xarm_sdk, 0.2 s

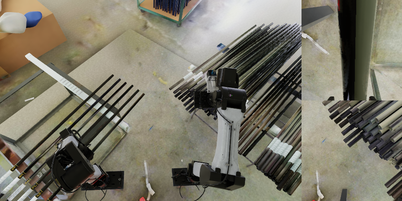R 274 -274 322, 48 -1 -87, -1 -100 1, 95. L 130 328 -8, -2 -6 -100, 63 78 -6, 37. Camera -100 -19 978, 50 -1 -86, -4 -100 -1
right.set_servo_cartesian([274.0, -273.9, 321.7, 179.6, -29.0, -0.3])
right.set_gripper_position(850)
left.set_servo_cartesian([129.9, 328.1, -8.2, -176.8, 1.4, 141.1])
left.set_gripper_position(330)

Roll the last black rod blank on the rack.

right.set_servo_cartesian([273.8, -273.8, 321.6, 179.6, -29.0, -0.3])
left.set_servo_cartesian([132.8, 334.9, -7.7, -182.1, 0.4, 141.5])
left.set_gripper_position(350)
